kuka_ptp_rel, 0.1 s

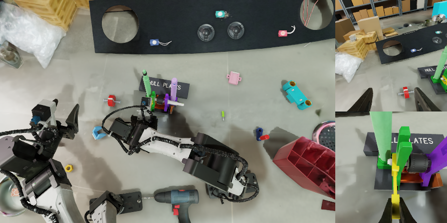R joints 57 119 79 -35 48 68, 333 58 73, 72 -25 -65, -31 -95 2, 9. L joints 34 57 42 -3 51 23, 322 289 296, 93 -31 -19, -34 -92 -16, 59. Camera 87 17 829, 30 -5 -95, -15 -99 0

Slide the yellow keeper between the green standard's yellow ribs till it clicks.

R: PTP_REL {A1 -0.56, A2 0.11, A3 0.21, A4 0.28, A5 -0.03, A6 -0.38}
R: GRIP(0.0)
L: GRIP(60.1)
